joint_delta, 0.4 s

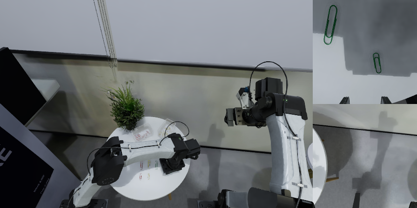R joints -12 76 98 -84 -6 -11, 270 -352 312, 49 -1 -87, 0 -100 1, 92. L joints -70 127 107 -73 -4 -88, 157 -79 64, 4 6 -100, 32 -95 -4, 32. Camera -123 -11 806, 70 0 -72, 1 -100 1

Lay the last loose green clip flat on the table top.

L499532552492495403501
